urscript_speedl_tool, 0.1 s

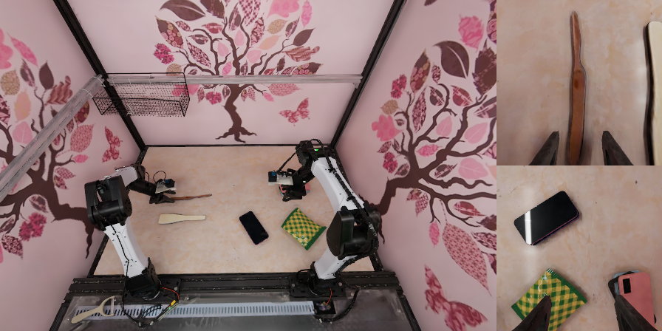R 148 693 435, -40 92 3, 1 -3 100, 60. L -366 844 503, 64 76 10, 9 6 -99, 40. Camera 877, 0 77 64, 100 0 0

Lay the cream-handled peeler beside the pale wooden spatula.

speedl(in_tool([-0.006, -0.002, 0.004, 0.00, 0.00, 0.00]), a=5) # right
rq_move(90) # right
speedl(in_tool([0.062, 0.040, -0.151, 0.08, -0.07, -0.24]), a=5) # left
rq_move(144) # left
